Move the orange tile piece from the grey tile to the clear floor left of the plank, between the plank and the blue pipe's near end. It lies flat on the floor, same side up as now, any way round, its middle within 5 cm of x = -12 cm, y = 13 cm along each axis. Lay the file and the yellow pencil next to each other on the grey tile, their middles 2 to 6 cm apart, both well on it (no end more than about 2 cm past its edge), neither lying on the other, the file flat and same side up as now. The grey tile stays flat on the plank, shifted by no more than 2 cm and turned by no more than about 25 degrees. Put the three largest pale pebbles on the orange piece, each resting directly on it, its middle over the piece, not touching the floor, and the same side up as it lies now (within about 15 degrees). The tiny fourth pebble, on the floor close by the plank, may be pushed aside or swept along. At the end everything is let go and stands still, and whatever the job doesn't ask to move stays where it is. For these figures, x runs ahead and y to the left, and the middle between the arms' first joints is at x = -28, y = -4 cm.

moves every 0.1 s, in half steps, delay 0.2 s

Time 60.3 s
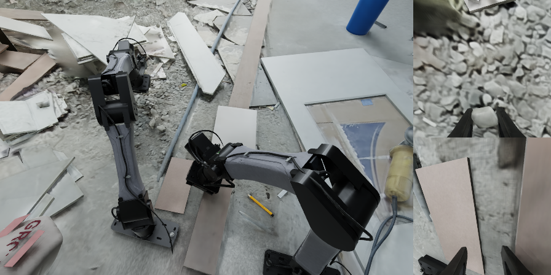C554 R489675328466592517588538472042 L430670437504592540599500490029

R481438499503492518500 L499506498
R480442501505492517500 L499506498
R477446500505492519500 L499504498
R478446502505492519500
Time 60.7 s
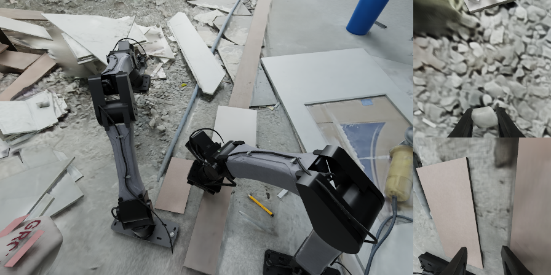C554 R490673328467593516589536472042 L430671437504592540599500490029

R476446503505492519500
R476448503505492519500
R477454500503492518500
R481470499502492514500
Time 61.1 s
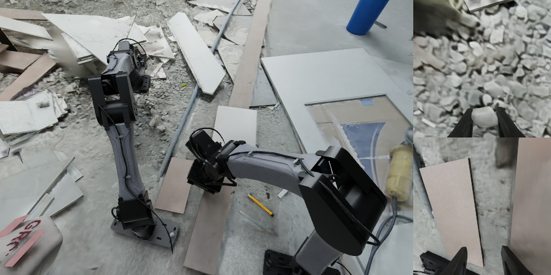C554 R490671328466592517588538472042 L430671437504592540600500490029

R486486495496494509500
R490498492495494505500
R493500496
R497502497
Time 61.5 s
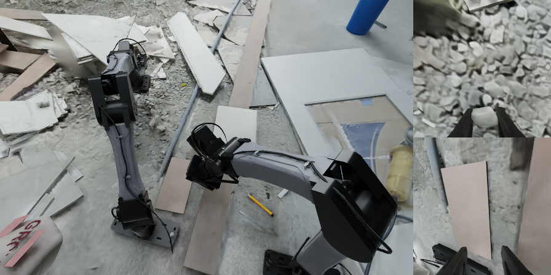C554 R488666329461590518587543475042 L430671437504592540600500490029

R499504498
R500504500
R502504501
R502504501
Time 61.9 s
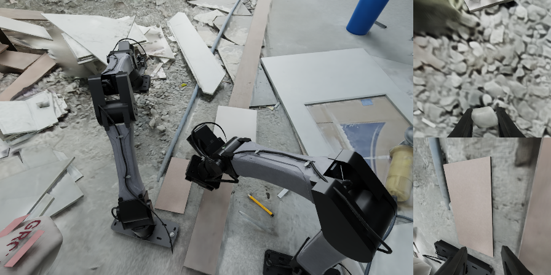C554 R487665328459589516586544476042 L430671437504592540600500490029

R502504501
R500504500
R500504500
R500504500
R500504500
R500504500
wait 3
R510504497501496496492 L511498480
R517504495500492494492 L523494463500502500490
R533504491504484491495 L537488440
R546502487503478489500 L545462438506504500490
R555500483505472486500 L548436447515504502490
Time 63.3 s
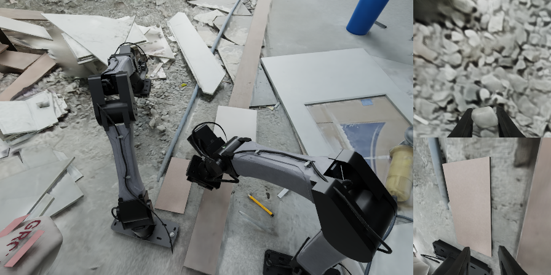C554 R488666328459590516587544478035 L430674434505593537600499490029

R561498475505468486500 L547432452519504503490
R563496466505464486500 L544446448518502503490
R564498462502464485500 L544460442515502502490
R566502461502462485500 L544470440513502503490
